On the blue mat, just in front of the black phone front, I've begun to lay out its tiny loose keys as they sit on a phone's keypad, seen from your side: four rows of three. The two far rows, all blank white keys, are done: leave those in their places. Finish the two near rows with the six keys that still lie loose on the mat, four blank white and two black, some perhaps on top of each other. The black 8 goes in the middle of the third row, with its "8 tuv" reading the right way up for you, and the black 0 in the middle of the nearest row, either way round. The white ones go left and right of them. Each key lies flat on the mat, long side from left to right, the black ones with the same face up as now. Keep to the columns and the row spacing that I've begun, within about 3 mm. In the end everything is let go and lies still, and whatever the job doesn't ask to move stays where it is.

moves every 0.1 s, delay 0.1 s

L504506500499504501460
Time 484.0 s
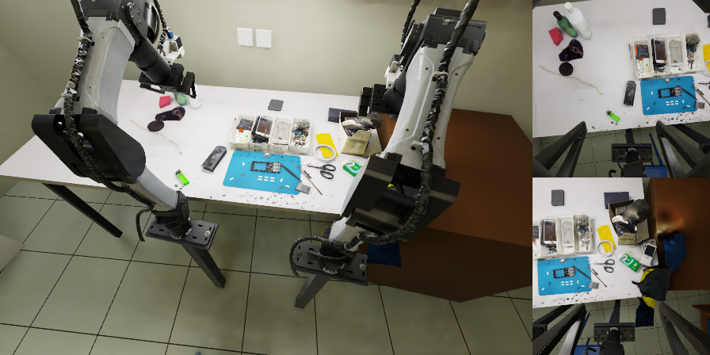C552 R575590357506588547598505479093 L442593392505589546597506478093

L509512500498508501460
L522530501494520503460
L533543501492530505472
L545559502490541508481
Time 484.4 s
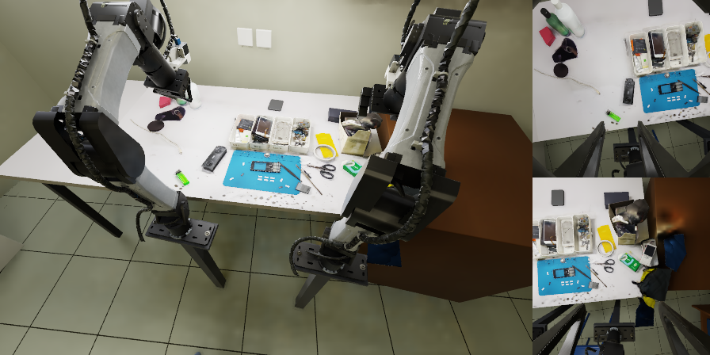C552 R575590357506588547598505479093 L445599391507591542595508468038

L552570504490548510495
L555576506492553511500
L555576508494554512500
L554575509498554513500
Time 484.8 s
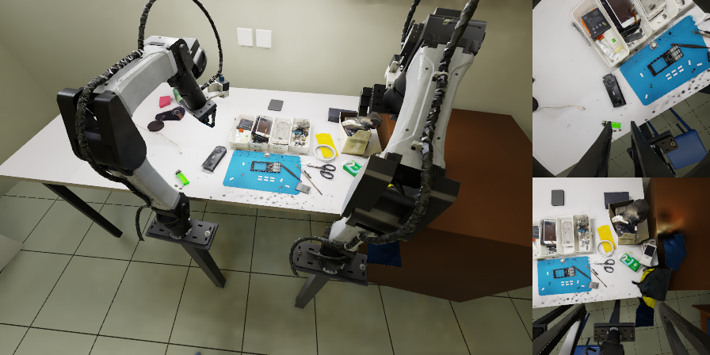C552 R575590357506588547598505479093 L461622391511597522568509427026

L553574510500554514500
L544570509503548513500
L536565510504541511500
L521549509505528507500
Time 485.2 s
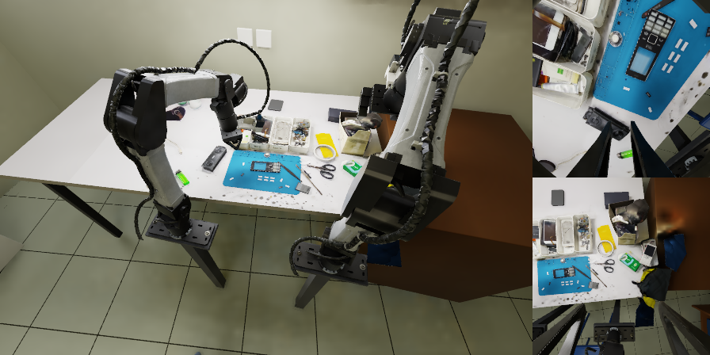C552 R575590357506588547598505479093 L478647392507599512519511402026

L513536509504518505500
L504523506502510503500
L500518502499505503500
L498514497497503503500
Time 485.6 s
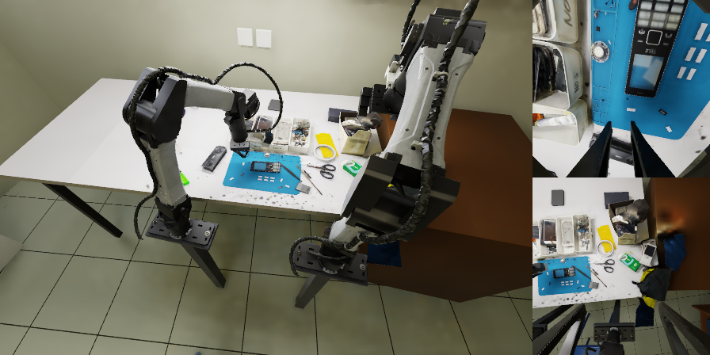C552 R575590357506588547598505479093 L482658395505599515500515401026

L497510494496502503500
L496507493497501503500
L496506493497501502500
L496506493497501502500
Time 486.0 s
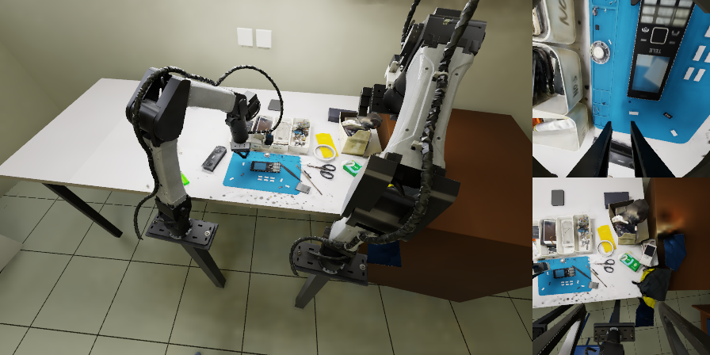C552 R575590357506588547598505479093 L483659396505599515498515401026

L497505493496501502500
L497504494497501502500
L498504495497501502500
L499502496
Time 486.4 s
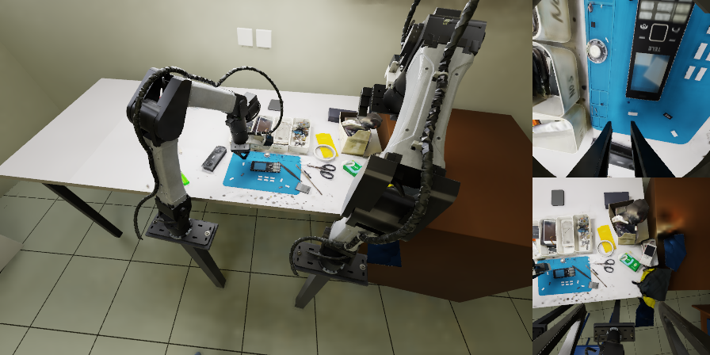C552 R575590357506588547598505479093 L482660395504599514497514401026

L499501497
hold
hold
hold
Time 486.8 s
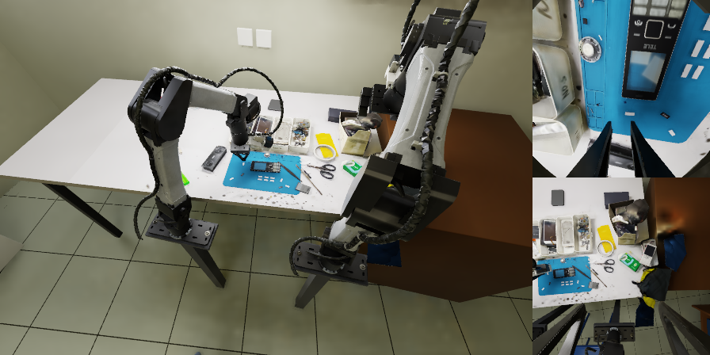C552 R575590357506588547598505479093 L482661394503599512497513401026

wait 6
L499503499500500500500
L497507497498501501500
L496512495497502502500
L495516493496502503500
L495517492495501503500
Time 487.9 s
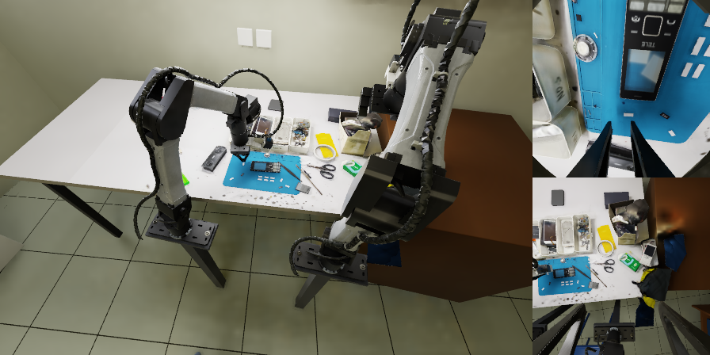C552 R575590357506588547598505479093 L481662393502599511495511401026

L495517492495501503500
L495514493496500502500
L496512494497500502500
L497508495
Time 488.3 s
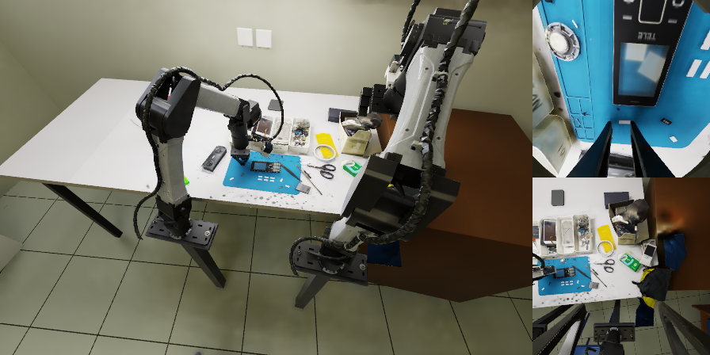C552 R575590357506588547598505479093 L481666392499600506494506400026

L497506496
L497504497
L498504497
L498504497
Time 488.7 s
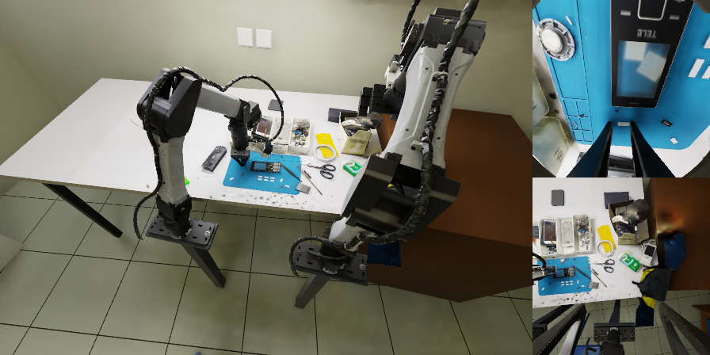C552 R575590357506588547598505479093 L480667392498600506494506400026

L498504497
L498504497
L498504497
L498504497
L497504497
L497504496
L497504496
L497504496
L498504497
L498504497
L497504497499500500483
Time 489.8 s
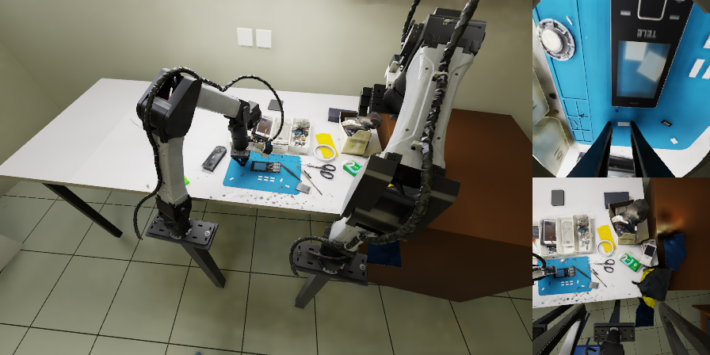C552 R575590357506588547598505479093 L480667392499600506494506400026

L497504497499500501483
L498504498499500501491
L498504498
L497504498
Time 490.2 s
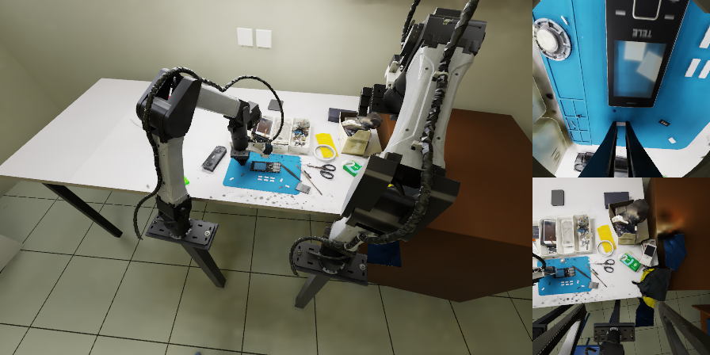C552 R575590357506588547598505479093 L480667391499600505494505400013

L498504498
L500494502502500499506
L502485505505500497500
L503479507507500496500
L505472509509500495500
L507465510511498493500
L509461509511497492500
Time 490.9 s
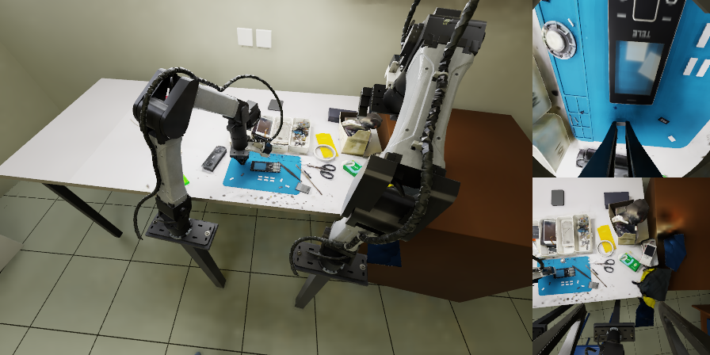C552 R575590357506588547598505479093 L480665392500600509494509401013

L514468500508483492500
L519477491504470492500
L525485479499453491500
L528487473497441490500
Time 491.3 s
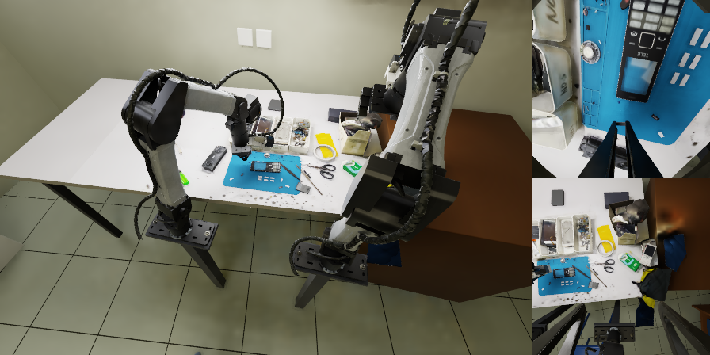C552 R575590357506588547598505479093 L484660390504599514509513401013

L528485472496433490500
L528484472496428489500
L525484471496426489500
L523485470495425490500
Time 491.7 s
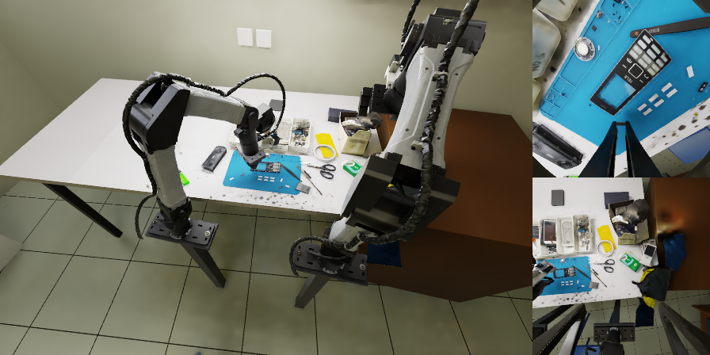C552 R575590357506588547598505479093 L492660378502599510562507422013

L517491475495435493500
L512497480495445496500
L505503488495463499500
L501507494496476501500
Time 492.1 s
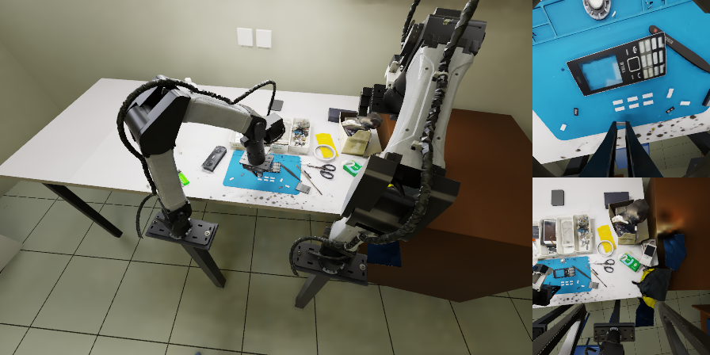C552 R575590357506588547598505479093 L497661368500600506594502467013

L501505498497487501500
L502501499498492500500
L504495501500495499500
L504493502500497498500
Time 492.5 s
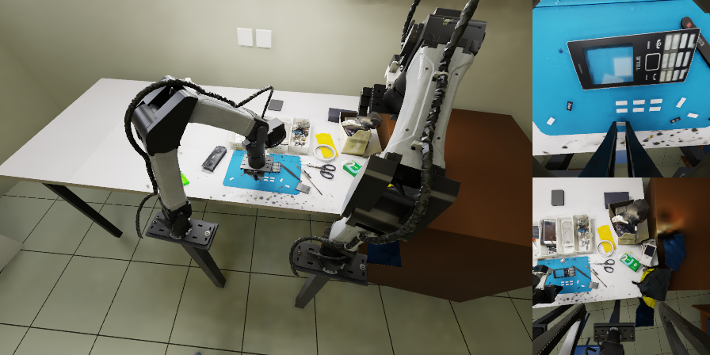C552 R575590357506588547598505479093 L497664367497600502598503480013

L504493502501498498500
L504493502
L504493502
L504493502
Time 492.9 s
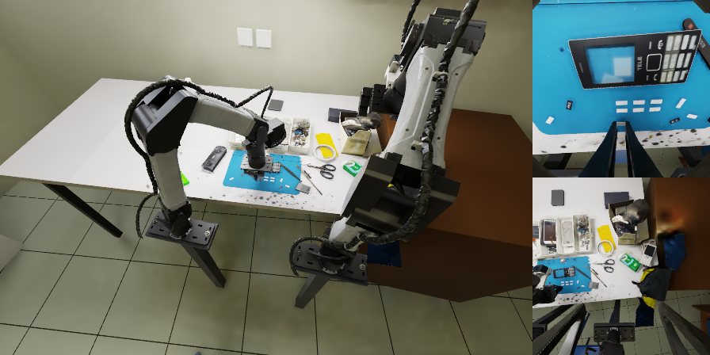C552 R575590357506588547598505479093 L497664367497600502598503482013

L504493502
L504494502
L503495502
L502496501
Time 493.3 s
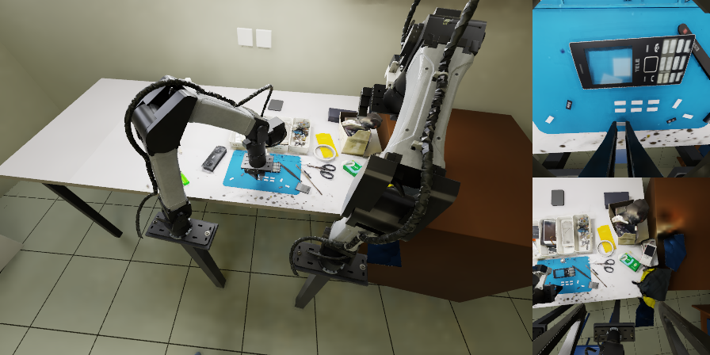C552 R575590357506588547598505479093 L497663367498600503598502483013

L501497500
L500498500
hold
hold
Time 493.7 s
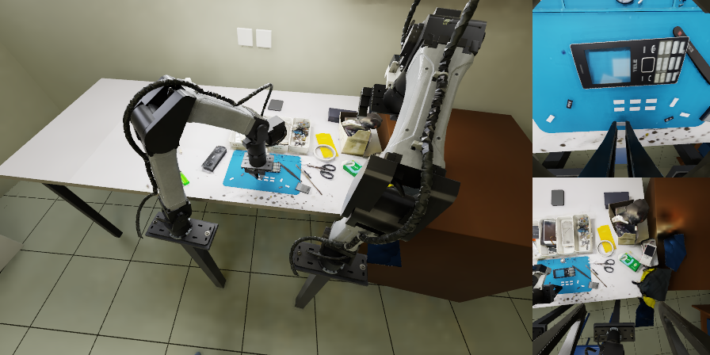C552 R575590357506588547598505479093 L498662368499600503598502483013

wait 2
L499506498498500501500
L499511497497500503500
L498514496497500504500
L497516496496500505500
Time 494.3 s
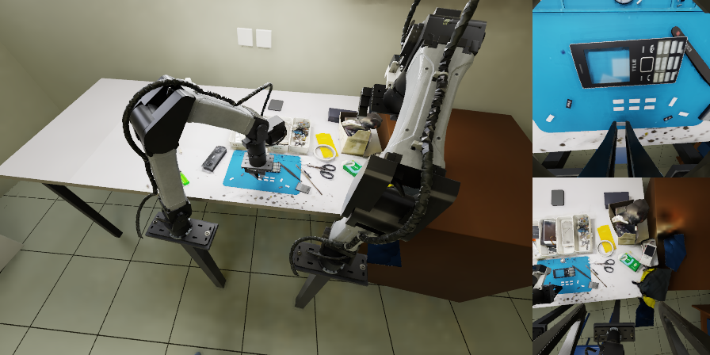C552 R575590357506588547598505479093 L498662367499600503598502483013

L497514497497500504500
L497511498498500503500
L498508499498500502500
L498508499
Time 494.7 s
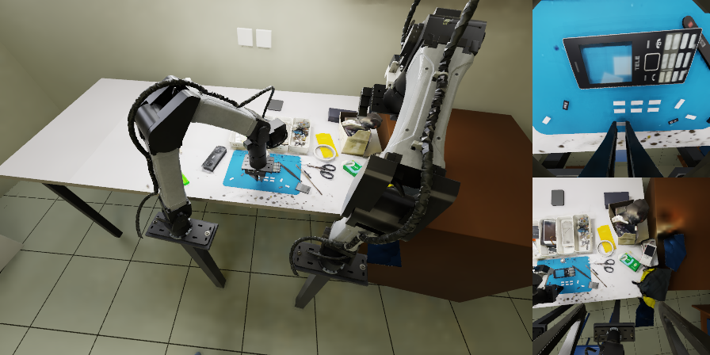C552 R575590357506588547598505479093 L498664367497600501598503482013

L498508499
L498508499
L498507499
L499505499
L500502500
hold
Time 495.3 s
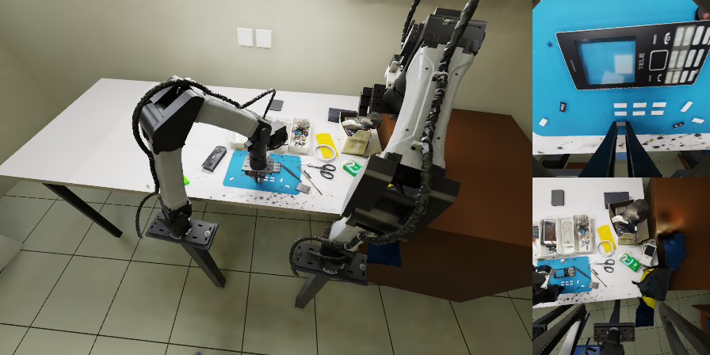C552 R575590357506588547598505479093 L497666366495600499598505482013

hold
L500501500500500500514
L500500500500500500506
L503491502502500498500
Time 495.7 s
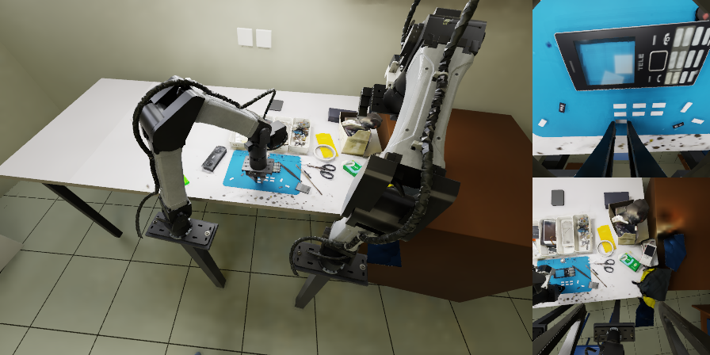C552 R575590357506588547598505479093 L497666366495600499598505482020

L506482505505500495500
L508474506507501492500
L509466507509503490500
L513469507508515492500
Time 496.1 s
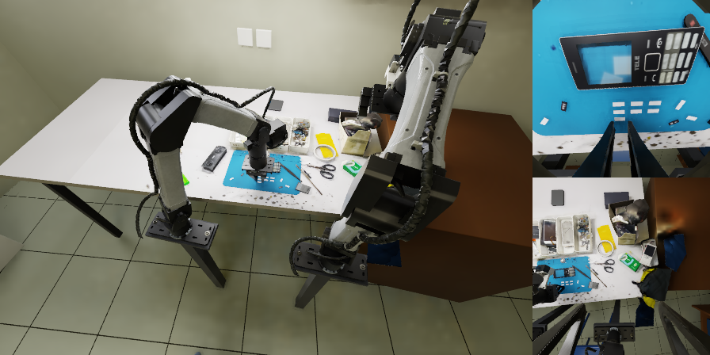C552 R575590357506588547598505479093 L498663367498600502598502482019

L515478506507528495500
L519487505507546500500
L522493504507560503500
L524497503507569505500
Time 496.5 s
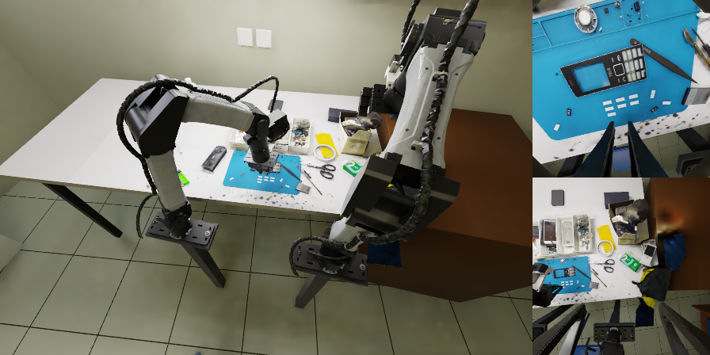C552 R575590357506588547598505479093 L503657369505600508590499457019

L524499503507573506500
L523498502507575506500
L524496502508577505500
L523497501508576505500
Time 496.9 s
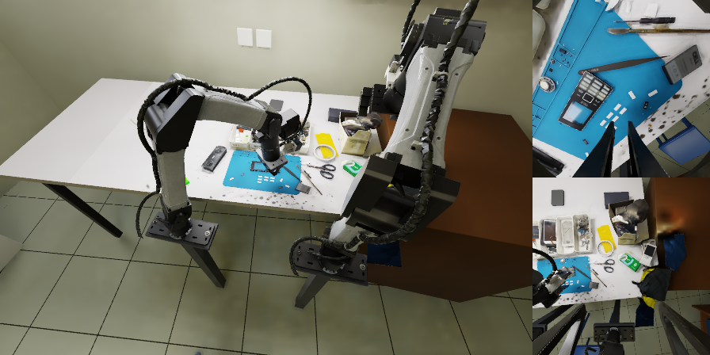C552 R575590357506588547598505479093 L511657371506599510542506410019

L522498500508575505500
L516506499505562506500
L510514498502550507500
L502518498500532508500
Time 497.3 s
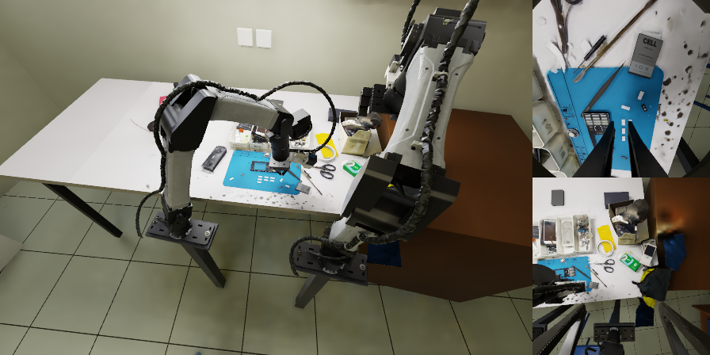C552 R575590357506588547598505479093 L518658372510599511477513403019

L497518498498519507500
L497510499499510504500
L499502500500506502500
L500498501501503501500
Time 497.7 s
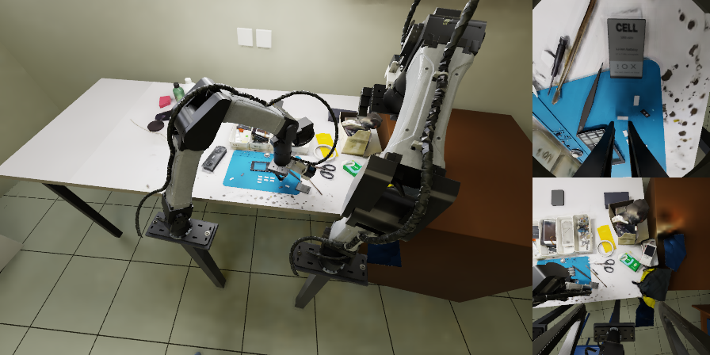C552 R575590357506588547598505479093 L518664371505600507458508410019

L501497501
L500497501
L500498500
hold
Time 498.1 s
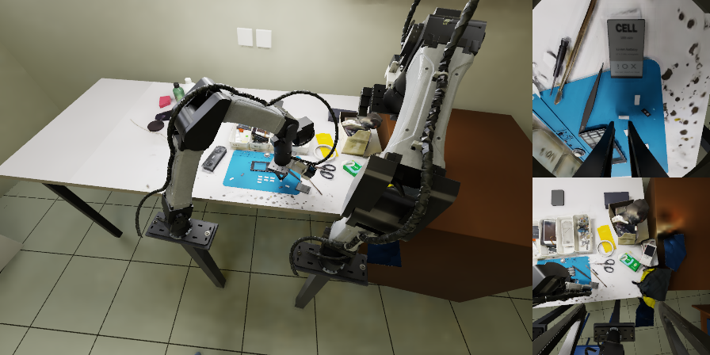C552 R575590357506588547598505479093 L518664372505600508457509410019

hold
hold
hold
hold
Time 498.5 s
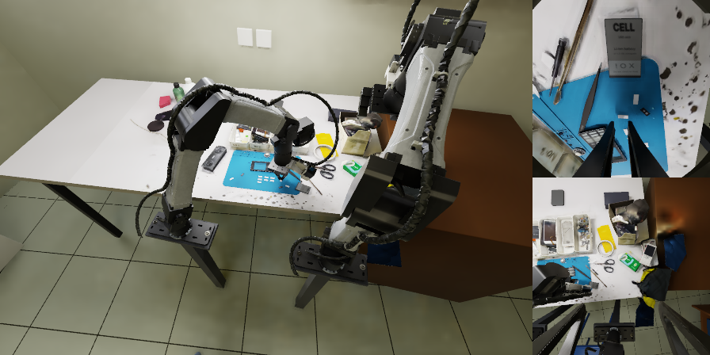C552 R575590357506588547598505479093 L518664371504600508456509411019

L499505500499502501506
L498510499498504502506
L497513498498503503500
L497513498498502503500
L498508499
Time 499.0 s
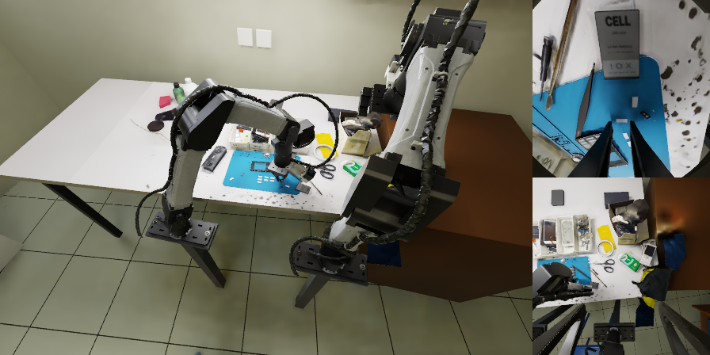C552 R575590357506588547598505479093 L517666371502600507453507412025

L499504499
L500502500
L500502500
L500502500
L500502500
L500502500
L500502500
L500502500
L500502500
L500502500
L500502500
L500502500
L500502499
L499503500
L499503499
L499503499
L498503499
L498503499
L498503499
L498503498
L498503498
L498503499
L498503499
L498503499
L498503498
L499503498
L499502498
L498503499
L498502499
L499503499
L500503500
L499504500
L499504500
L500504499
L500504499
L500504499
L499504500
L499504500
L499504500
L500504499
L500504499
L500504499
L499504500
L499504500
L499504500
L500504499
L499504499
L499504500499500501500
L499504500
L499504500
L500504499
L500504499
L500504499
L499505499
L499504500
L499504499
L500504499
L500504499
L499504499
L499504499
L500504499
L500504499
L499504499
L499504500499500501484
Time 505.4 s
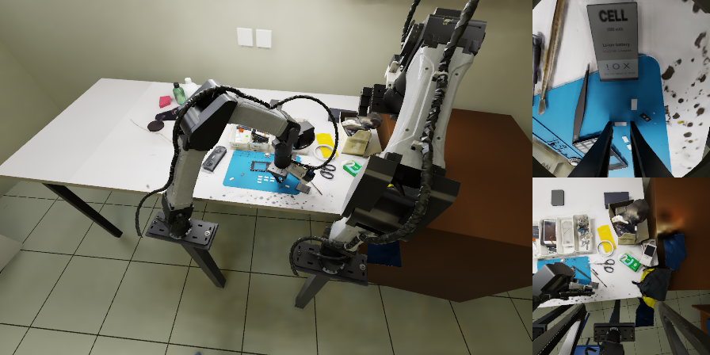C552 R575590357506588547598505479093 L517667371501600506452506412025

L499504500499500501484
L501505501499500501491
L500504501
L500504501
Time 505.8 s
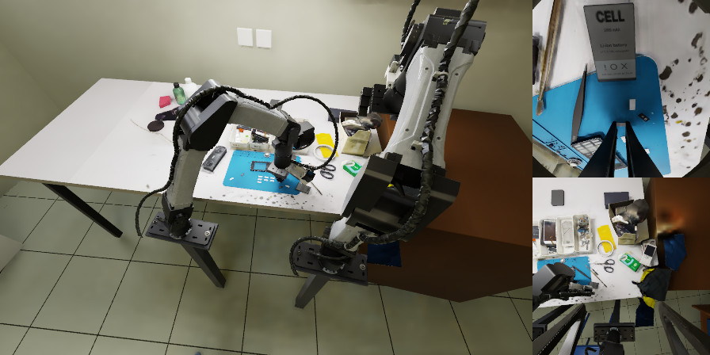C552 R575590357506588547598505479093 L517667371501600505452505412013

L500504501
L503495503501500498506
L507486505503500496500
L508480506504500494500
L509473506505500492500
L510465507506498490500
L510458507507497488500
L506460505505483489500
L501466502503471491500
L496475499500452492500
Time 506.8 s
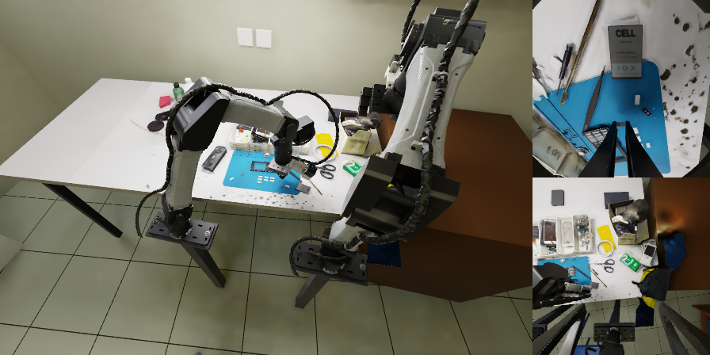C552 R575590357506588547598505479093 L518662372507599509458511410013

L493479498497438493500
L492478498497428492500
L493476499497423491500
L493476498497421491500
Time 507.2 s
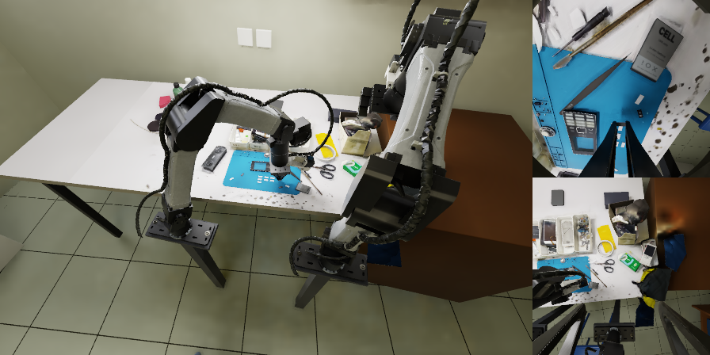C552 R575590357506588547598505479093 L515663369503600508511508401013

L494476499497420491500
L494477500497421491500
L494478500497422491500
L494484500498434493500
